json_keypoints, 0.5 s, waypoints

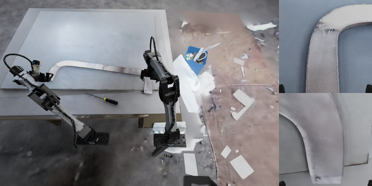R 404 -119 87, -4 0 -100, -14 -99 0, 93. L 439 651 84, 74 -11 -66, -13 -99 3, 93. Camera -181 -32 989, 47 -1 -88, 2 -100 2
{"right": {"points": [409.2, -118.9, 207.2, 412.1, -62.8, 87.0, 396.4, -174.9, 87.6]}, "left": {"points": [350.0, 664.1, 162.8, 432.3, 594.7, 85.3, 446.4, 706.5, 82.2]}}

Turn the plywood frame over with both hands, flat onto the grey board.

{"right": {"points": [429.4, -116.6, 147.4, 424.1, -59.1, 27.9, 408.4, -171.2, 28.4]}, "left": {"points": [378.0, 664.7, 104.5, 460.4, 595.3, 27.0, 475.4, 707.5, 25.1]}}
